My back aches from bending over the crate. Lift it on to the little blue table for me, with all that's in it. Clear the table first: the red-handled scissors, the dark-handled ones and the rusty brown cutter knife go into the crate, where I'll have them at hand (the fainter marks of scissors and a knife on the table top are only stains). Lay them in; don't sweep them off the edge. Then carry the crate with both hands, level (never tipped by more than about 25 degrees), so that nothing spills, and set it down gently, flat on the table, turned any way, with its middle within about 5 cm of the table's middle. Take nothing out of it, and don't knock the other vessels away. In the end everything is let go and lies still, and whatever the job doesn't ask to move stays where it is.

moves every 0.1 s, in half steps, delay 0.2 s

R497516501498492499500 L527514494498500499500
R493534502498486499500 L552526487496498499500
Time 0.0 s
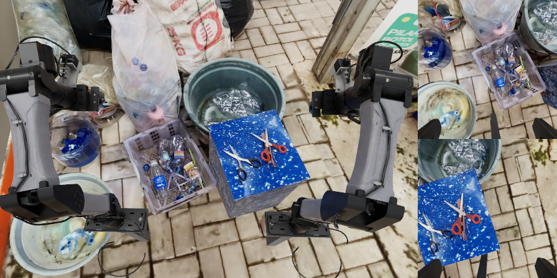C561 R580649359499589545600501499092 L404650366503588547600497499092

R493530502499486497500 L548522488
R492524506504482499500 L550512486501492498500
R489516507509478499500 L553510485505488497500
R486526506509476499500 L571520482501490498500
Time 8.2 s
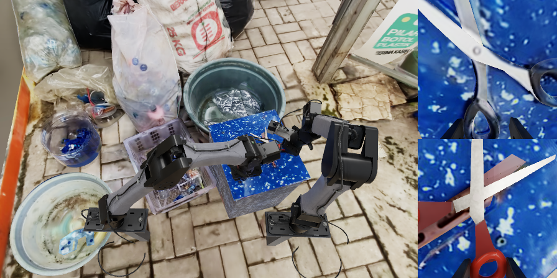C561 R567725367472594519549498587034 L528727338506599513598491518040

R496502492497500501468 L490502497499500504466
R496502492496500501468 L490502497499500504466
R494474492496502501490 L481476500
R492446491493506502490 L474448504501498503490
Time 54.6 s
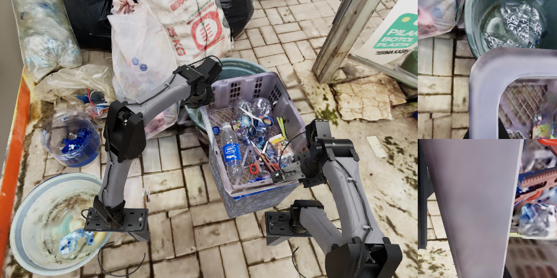C561 R569697326501599513476487596015 L488697402505591542595483525015

R514516483500494492490 L515534507
R514514481498496493490 L513530506
R513514479498496493490 L513528504
R513514479496496492490 L511528504
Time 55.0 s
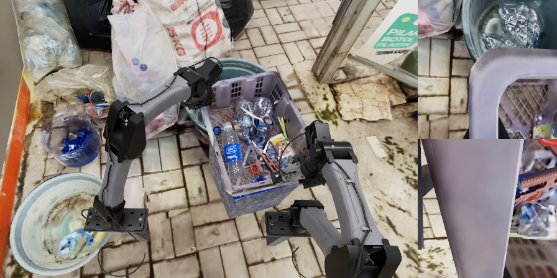C561 R570698326502599515476486596015 L489699402506590543595482524015

R513514479496496492490 L511528506
R513512479495496494490 L511528506
R511512478495496494490 L511526506
R511512478495496494490 L511526504
R511512478495496494490 L511526506
R511512478497496495490 L511526506
R511512478497496495490 L511526506
R511512478495496494490 L511526506
R511512478495496494490 L511526506
R511512478495496494490 L511526506
R511512478497496495490 L509524505
R508512480497496495490 L509520505
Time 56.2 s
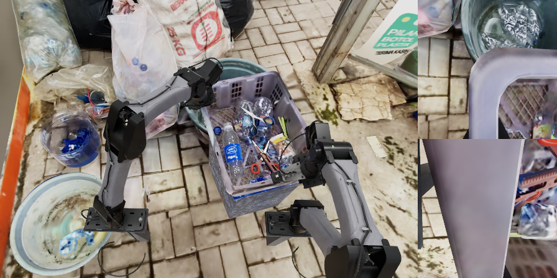C561 R570698326503599515476486596015 L489699402507590543595481525015

R508512482497496495490 L505518504
R505510483497496497490 L501516503
R505510483497496497490 L499516502
R505510483497496497490 L499516502
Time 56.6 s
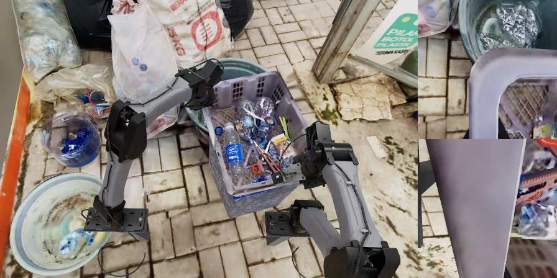C561 R571698326504599516476486596015 L490700402507590543595481524015

R505510483497496497490 L499516502
R505510483497496497490 L499514502
R505510483497496497490 L499514502
R503510484495496496490 L499514502
R502510486494496498490 L496514501498498506490
R502510486494496498490 L496514501498498506490
R502510486494496498490 L496512501498498506490
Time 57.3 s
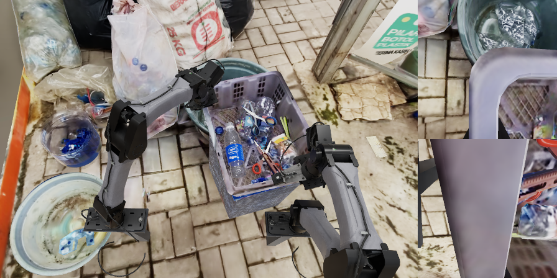C561 R571698326504599516476485596015 L491700403508590544595480524015

R502508486494496498490 L496512501498498506490
R502508486494496498490 L496512501498498506490
R502508486494496498533 L496512501498498506540
R502508486494496498533 L496512501498498506540
R502508486494498498525 L496506501499498504531
R503502490 L493494502
R503502490 L491486503
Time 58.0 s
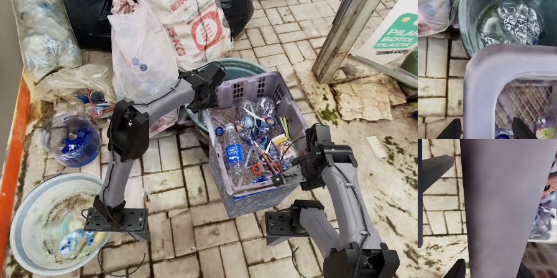C561 R571699325504599516473486595046 L491704402505590543595482525054

R503502490 L493486502
R503502490 L493486502
R503502490 L493486502
R502472494505502504500 L490458499
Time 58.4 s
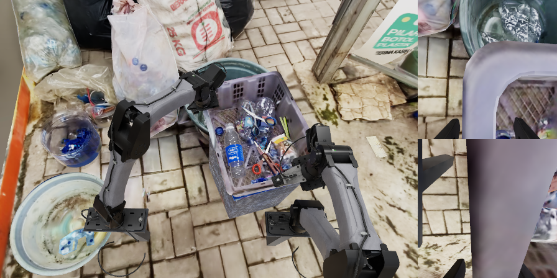C561 R571699325504599516473486595046 L491704402505590543595483525055

R501442496512502508500 L487428494
R501402503526504512500 L476390484
R498374514536504518500 L459368470
R495366517542506520506 L440356456494500506500
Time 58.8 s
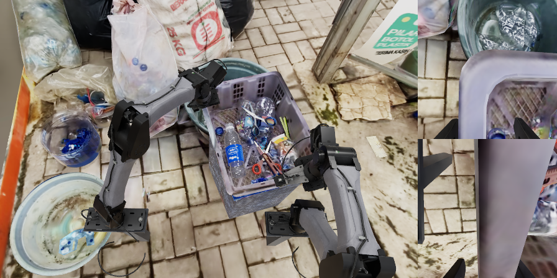C561 R573693325505598522476480595046 L492697404507589545595480525055

R492370518542504520506 L424346447494502506500
R484410512530498518500 L431382451494502506500
R479452506517494514500 L442420457494502506500
R475480500507492513500 L451458468492502506500
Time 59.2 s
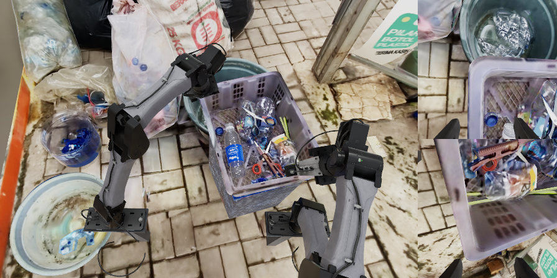C561 R576676328504591541483460590052 L491681401507589546595479525055

R479484502505492510500 L461476477492502506500
R482482503506496508500 L466474483495502503500
R484482503506496506500 L469472486
R486482504506498506500 L470472489
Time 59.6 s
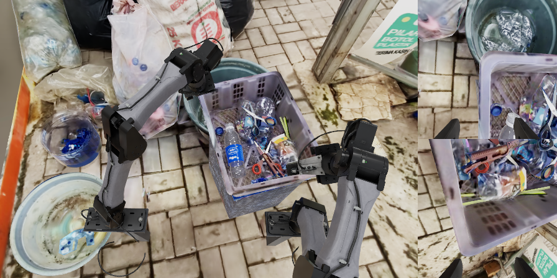C561 R575674328500590544483457589052 L488677398506590544595482525055

R486482504506498506500 L470472489
R488482505506498506500 L470472489
R488482505506498506500 L470472489
R488482505506498506500 L470472489
R486482504506498506500 L470472489
R486482504506498506500 L474472488
R486482504506498506500 L485478489
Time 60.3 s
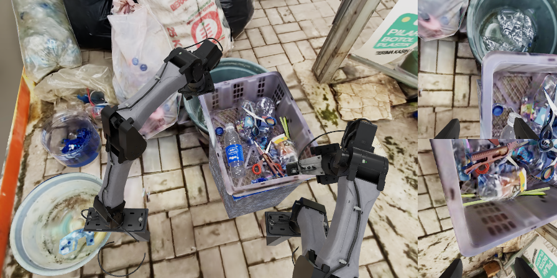C561 R575674328500590543482457589052 L486676398505590543595482526055

R486482504506498506500 L495490490
R488482505506498506500 L502502492
R488482505506498506500 L502504494
R490484505506500506500 L504504495
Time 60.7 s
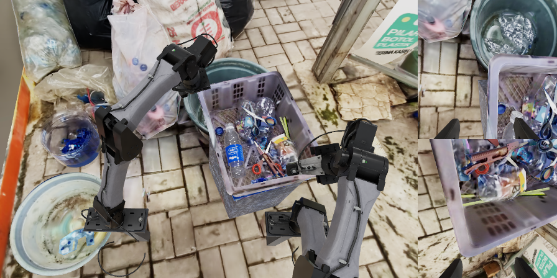C561 R575674328500590544482457589052 L484673397505590544595482526055

R490484505507498504500 L504504495
R491484503505498504500 L504504495
R491484503505498504500 L504504495
R492484504505500504500 L503504497
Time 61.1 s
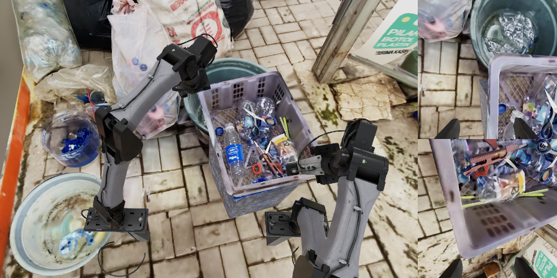C561 R574673328499590544482457588052 L484673397505590544595482526055

R492484504505500504500 L504504495
R492484504505500504500 L504504495
R492484504505500504500 L504504495
R492484504505500504500 L504504495
R492484504505500504500 L504504495
R492488504505500504500 L503504497
R495494503 L503504497
R495496503 L503504497
R497498501 L503502497
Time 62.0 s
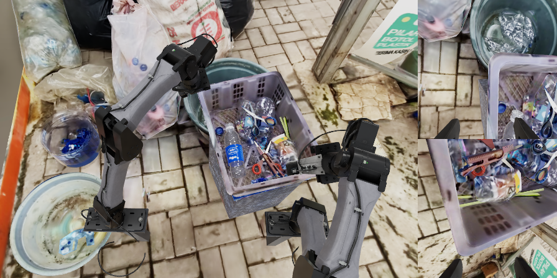C561 R574672328498589546482455587052 L484673397505590544595482526055

L503504497
L503504497
L503504497
L503502497
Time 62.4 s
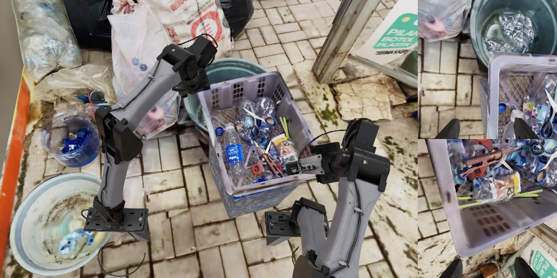C561 R573672328498589546482455587052 L484673397505590544595482526055

done
